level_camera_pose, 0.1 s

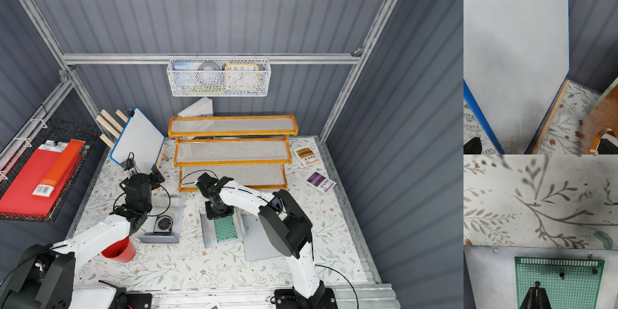R -43 846 377, -7 99 10, 97 5 23, 2. L -329 689 477, -31 28 91, 90 -21 38, 92. Camera 880, 1 77 64, 100 -1 0
R489711344493599510597505523002 L418672369469528591590479538092

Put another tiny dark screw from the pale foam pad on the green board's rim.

R487713345491599509597507522000
